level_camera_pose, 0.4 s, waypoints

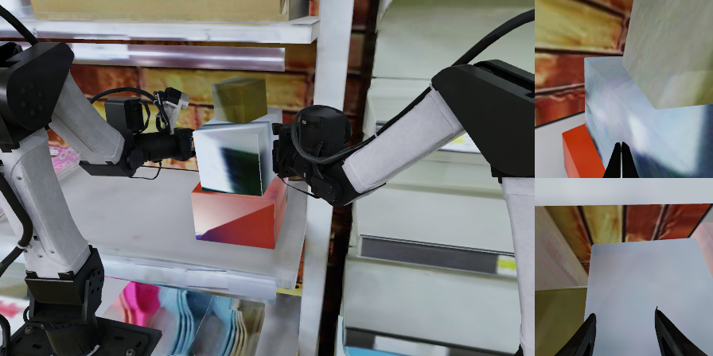R 20 251 682, -36 3 93, 1 100 -3, 51. L -130 266 716, 80 9 59, 59 -24 -77, 0. Camera 413, 0 45 89, 100 0 0
R505563421464503593501600497051 L468567429580509559559476423000

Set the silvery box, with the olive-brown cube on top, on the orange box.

R500568418456506589502600495050 L473569424588509548548473417000
